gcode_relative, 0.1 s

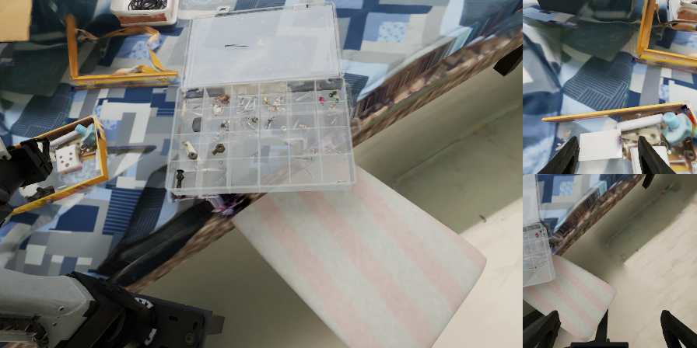R 278 -273 325, 47 0 -88, -1 -100 -1, 93. L 240 520 61, 76 37 -53, 45 -89 1, 57. Camera 54 -6 559, 37 17 -91, 20 -97 -10

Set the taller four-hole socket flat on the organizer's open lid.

T2 G91 G1 X-0.1 Y0.9 Z-2.4 A0.0 B0.0 C0.0 S58.2
